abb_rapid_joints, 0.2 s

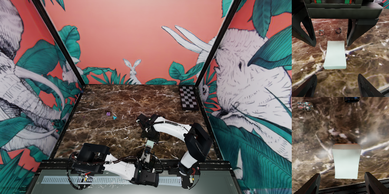R joints 52 91 61 -58 -1 70, 165 -89 62, -1 2 -100, -31 -95 -1, 70. L joints -100 113 59 -18 -64 -70, 87 -78 51, 86 -29 -43, -32 -95 -1, 70. Camera -132 -54 874, 64 0 -77, 1 -100 1
T_ROB_R: MoveAbsJ [52.1,91.5,60.7,-58.5,-0.5,70.2], vmax, fine, tool0;
T_ROB_R: g_MoveTo 70.2;
T_ROB_L: MoveAbsJ [-100.1,113.3,59.1,-18.0,-64.4,-70.0], vmax, fine, tool0;
T_ROB_L: g_MoveTo 69.7;

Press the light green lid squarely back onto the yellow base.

T_ROB_R: MoveAbsJ [51.9,88.9,65.4,-66.5,0.6,70.4], vmax, fine, tool0;
T_ROB_R: g_MoveTo 71.5;
T_ROB_L: g_MoveTo 69.6;
